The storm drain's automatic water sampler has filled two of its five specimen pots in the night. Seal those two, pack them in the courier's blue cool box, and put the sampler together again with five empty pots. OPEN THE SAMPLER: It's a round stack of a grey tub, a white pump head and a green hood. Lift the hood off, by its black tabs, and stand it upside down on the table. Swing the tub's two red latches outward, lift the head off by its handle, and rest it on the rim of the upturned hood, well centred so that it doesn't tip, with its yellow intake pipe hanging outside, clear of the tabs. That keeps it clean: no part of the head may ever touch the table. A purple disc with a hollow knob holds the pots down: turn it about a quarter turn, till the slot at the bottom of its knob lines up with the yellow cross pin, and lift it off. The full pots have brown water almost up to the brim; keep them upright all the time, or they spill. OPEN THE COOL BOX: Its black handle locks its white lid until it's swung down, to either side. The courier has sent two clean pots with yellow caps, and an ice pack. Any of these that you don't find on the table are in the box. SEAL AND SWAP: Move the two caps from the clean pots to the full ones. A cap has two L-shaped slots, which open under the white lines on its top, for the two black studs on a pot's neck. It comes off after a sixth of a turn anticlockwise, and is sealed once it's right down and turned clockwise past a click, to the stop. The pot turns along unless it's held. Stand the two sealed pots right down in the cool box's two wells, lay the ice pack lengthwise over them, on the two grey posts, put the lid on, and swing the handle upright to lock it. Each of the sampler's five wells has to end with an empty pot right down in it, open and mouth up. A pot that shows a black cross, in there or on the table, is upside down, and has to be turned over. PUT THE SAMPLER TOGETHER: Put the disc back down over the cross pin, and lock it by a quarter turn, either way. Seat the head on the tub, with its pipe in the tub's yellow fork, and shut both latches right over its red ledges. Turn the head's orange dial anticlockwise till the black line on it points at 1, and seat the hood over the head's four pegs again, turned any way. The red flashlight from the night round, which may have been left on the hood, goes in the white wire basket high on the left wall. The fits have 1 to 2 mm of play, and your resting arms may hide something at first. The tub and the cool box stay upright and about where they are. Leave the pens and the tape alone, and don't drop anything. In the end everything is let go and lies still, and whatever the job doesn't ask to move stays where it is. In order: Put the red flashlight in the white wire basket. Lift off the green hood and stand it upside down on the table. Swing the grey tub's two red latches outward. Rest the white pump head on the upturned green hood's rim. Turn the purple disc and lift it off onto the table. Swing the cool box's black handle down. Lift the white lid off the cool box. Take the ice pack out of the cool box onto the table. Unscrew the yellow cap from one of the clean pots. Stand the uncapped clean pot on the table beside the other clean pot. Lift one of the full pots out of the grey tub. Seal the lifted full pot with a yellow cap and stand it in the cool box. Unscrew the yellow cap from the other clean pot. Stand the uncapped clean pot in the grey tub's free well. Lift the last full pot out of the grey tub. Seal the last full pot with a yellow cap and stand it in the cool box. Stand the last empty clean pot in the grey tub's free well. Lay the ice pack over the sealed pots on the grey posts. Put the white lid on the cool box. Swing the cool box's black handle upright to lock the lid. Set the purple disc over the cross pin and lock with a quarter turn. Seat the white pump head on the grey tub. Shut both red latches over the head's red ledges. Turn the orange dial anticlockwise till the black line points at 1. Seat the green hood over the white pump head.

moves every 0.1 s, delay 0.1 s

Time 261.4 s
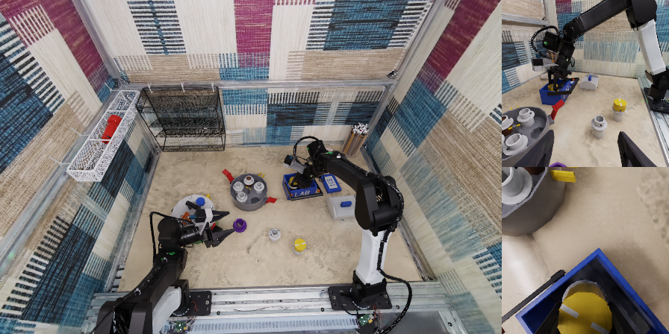C550 R547702394453585524550504586042 L483671333595501532532501405063

R503505500501504495490
R503505500501503495490
R503505500501503495490
R503504500501503495514
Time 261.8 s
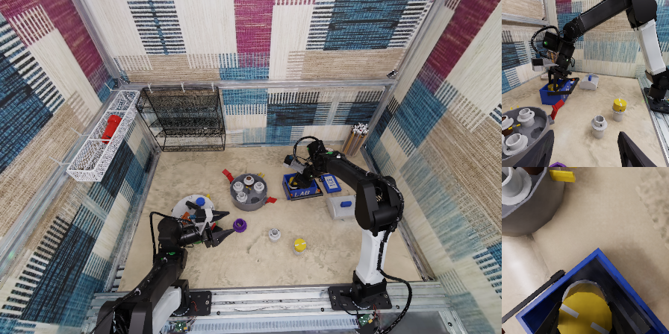C550 R547702394454585524551504586042 L483671333595501533533501405063

R503504500501503495512
R502504500501503496509
R500499502501502498500
R500488502503501499500
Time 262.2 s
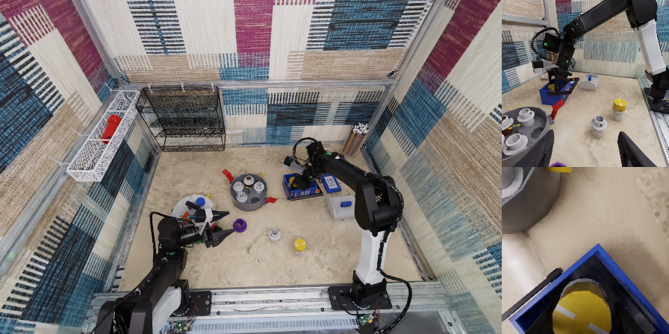C550 R548704394457587524552502585053 L483671333595501533533501405063

R501478502506501500500
R501464502509501502500
R500450503512501503500
R498443488512502505500
